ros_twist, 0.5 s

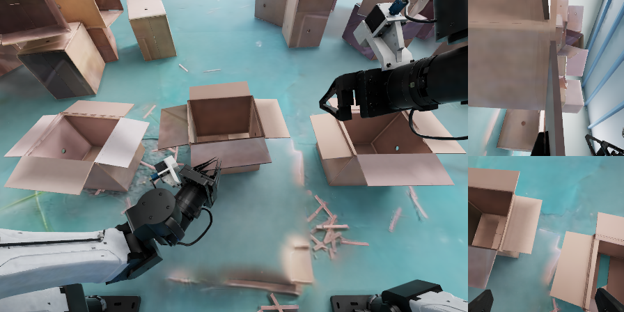R 332 -212 307, 64 25 -73, 29 -96 -7, 93. L 291 38 163, 88 -48 -6, 7 0 100, 3. Camera 37 -7 554, 57 1 -82, 0 -100 -2

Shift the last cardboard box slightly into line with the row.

right_twist: {linear: {x: 0.000, y: 0.000, z: 0.000}, angular: {x: 0.00, y: 0.00, z: 0.00}}
right_gripper: {position: 0.094}
left_twist: {linear: {x: -0.065, y: 0.008, z: 0.024}, angular: {x: 0.00, y: -0.01, z: -0.24}}
left_gripper: {position: 0.000}
